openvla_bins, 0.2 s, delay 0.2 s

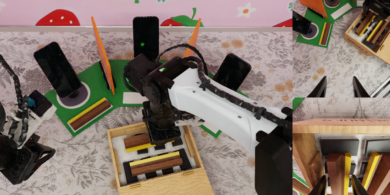R 29 92 743, -6 52 85, 24 83 -50, 44. L -204 96 582, 37 6 93, 77 54 -34, 44. Camera 759, 0 -53 -85

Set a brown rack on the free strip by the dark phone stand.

128 128 127 128 128 128 118 128 128 128 128 128 128 117
